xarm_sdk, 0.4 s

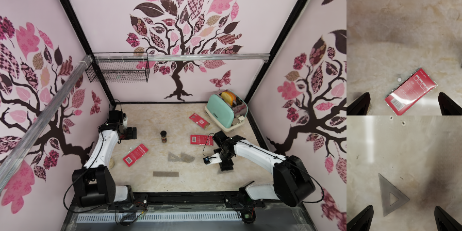R 186 -219 61, 0 0 -100, 99 15 0, 81. L 327 338 165, 45 3 -89, 8 -100 1, 92. Camera -129 64 881, 64 -1 -76, -2 -100 -1
right.set_servo_cartesian([185.7, -218.9, 60.9, 179.7, 0.1, 98.5])
right.set_gripper_position(752)
left.set_servo_cartesian([327.1, 337.9, 165.0, 179.6, -27.0, 4.7])
left.set_gripper_position(848)

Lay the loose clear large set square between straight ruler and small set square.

right.set_servo_cartesian([196.7, -149.6, 63.0, 181.3, 0.4, 93.2])
right.set_gripper_position(761)
left.set_servo_cartesian([327.3, 337.9, 165.2, 179.6, -27.0, 4.6])
left.set_gripper_position(850)
